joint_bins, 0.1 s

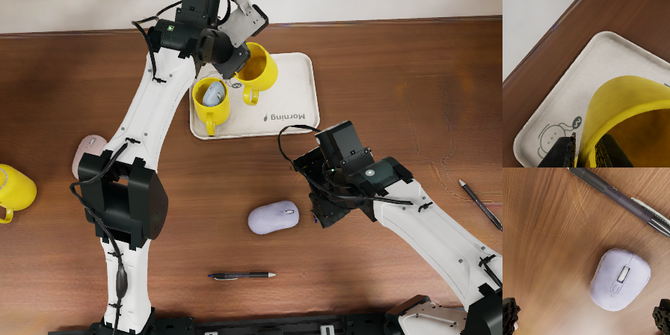R joints 25 82 52 -37 -12 88, 270 -84 114, 24 34 -91, -82 -42 -38, 87. L joints -18 129 124 -49 17 34, 535 38 209, 47 -44 -76, -79 -59 -14, 10. Camera 24 31 907, 35 -1 -94, -3 -100 -1

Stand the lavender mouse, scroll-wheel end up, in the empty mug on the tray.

126 133 133 116 124 134 254 127 133 133 121 125 126 0
